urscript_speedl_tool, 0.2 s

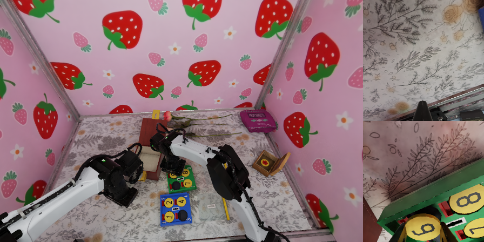R -40 770 382, 1 100 -1, 95 -1 -31, 39. L -215 697 233, -1 100 -2, 90 0 -44, 0. Camera 810, 0 73 68, 100 0 0

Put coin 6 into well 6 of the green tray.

speedl(in_tool([-0.002, 0.001, 0.006, 0.00, 0.00, 0.00]), a=5) # right
rq_move(255) # right
speedl(in_tool([0.000, 0.000, 0.000, 0.00, 0.00, 0.00]), a=5) # left
rq_move(255) # left
